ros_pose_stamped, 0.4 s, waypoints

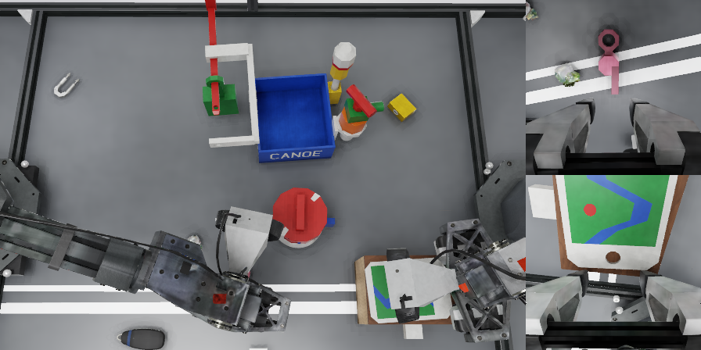R -112 -288 103, -1 -11 -99, 99 11 -2, 51. L -136 31 69, 1 2 -100, -23 -97 -2, 34. Camera -158 -16 821, 29 1 -96, 0 -100 -1
right_pose: {position: {x: -0.1119, y: -0.2877, z: 0.1030}, orientation: {x: 0.665, y: 0.745, z: -0.044, w: 0.032}}
right_gripper: {position: 0.0514}
left_pose: {position: {x: -0.1365, y: 0.0311, z: 0.0692}, orientation: {x: -0.993, y: 0.113, z: -0.004, w: 0.012}}
left_gripper: {position: 0.0336}

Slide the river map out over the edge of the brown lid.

right_pose: {position: {x: -0.1077, y: -0.2655, z: 0.1052}, orientation: {x: 0.632, y: 0.774, z: -0.038, w: 0.026}}
right_gripper: {position: 0.0524}
left_gripper: {position: 0.0328}
